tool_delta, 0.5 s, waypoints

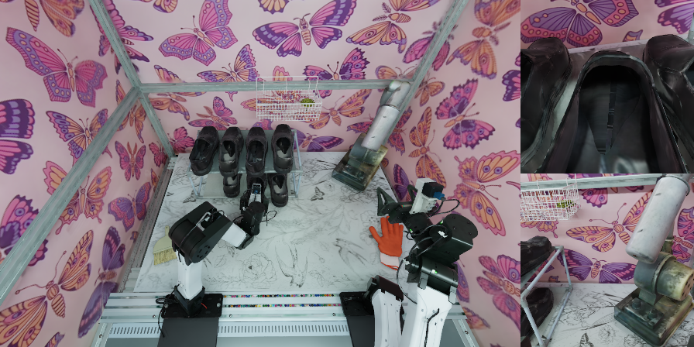R 386 517 364, -11 4 99, 99 3 11, 92. L -33 772 522, 3 25 97, 99 11 -6, 68. Camera 868, -1 77 64, 100 1 0

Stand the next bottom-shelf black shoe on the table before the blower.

R500500500500500500501 L532494435505495512459
